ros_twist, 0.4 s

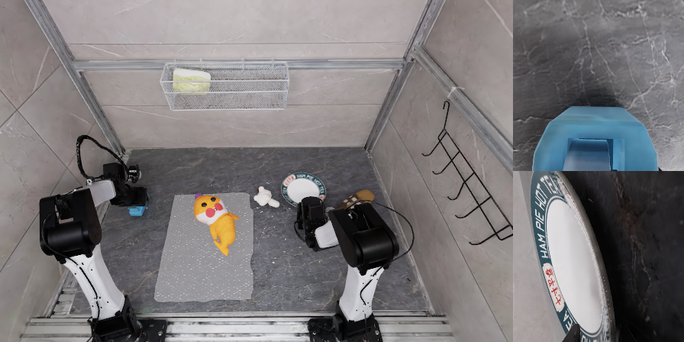R 420 -237 23, 84 0 -54, -54 0 -84, 25. L 453 406 24, 42 0 -91, 1 -100 1, 54. Camera -125 -56 881, 65 0 -76, 0 -100 0

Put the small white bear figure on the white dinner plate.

right_twist: {linear: {x: -0.098, y: -0.001, z: 0.061}, angular: {x: -0.01, y: 0.02, z: 0.00}}
right_gripper: {position: 0.027}
left_twist: {linear: {x: 0.000, y: 0.000, z: -0.001}, angular: {x: 0.00, y: 0.00, z: 0.00}}
left_gripper: {position: 0.093}
